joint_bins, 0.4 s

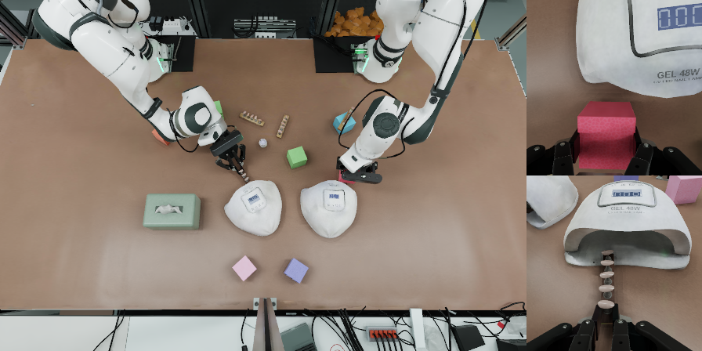R joints 1 40 36 -118 -146 159 130, 493 -93 27, 56 42 -71, 58 -81 -2, 17. L joints -7 19 -14 -128 11 147 -21, 515 334 67, 2 1 -100, -16 -99 -2, 59. Camera 872 2 1065, -32 0 -95, 0 100 0

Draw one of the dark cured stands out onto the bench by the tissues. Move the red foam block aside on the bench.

115 111 132 103 132 115 144 1 134 126 131 127 125 125 138 55
